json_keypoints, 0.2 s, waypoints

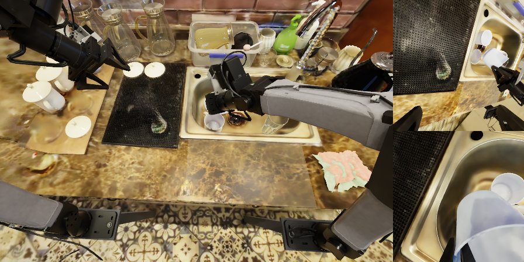R 399 -32 242, 45 37 -81, 40 -90 -18, 8. L 379 250 394, 21 -47 -86, 23 -83 51, 92. Camera 56 0 734, 43 3 -90, 4 -100 -2
{"right": {"points": [344.9, -75.7, 340.0, 393.5, -19.2, 245.0, 404.8, -44.4, 239.9]}, "left": {"points": [353.5, 306.5, 496.1, 391.6, 203.3, 422.3, 365.6, 295.7, 364.7]}}

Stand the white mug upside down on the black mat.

{"right": {"points": [333.6, -60.4, 371.1, 396.1, 1.9, 289.2, 404.5, -15.7, 284.7]}, "left": {"points": [367.4, 296.2, 487.7, 401.5, 185.1, 424.2, 372.5, 270.6, 357.9]}}
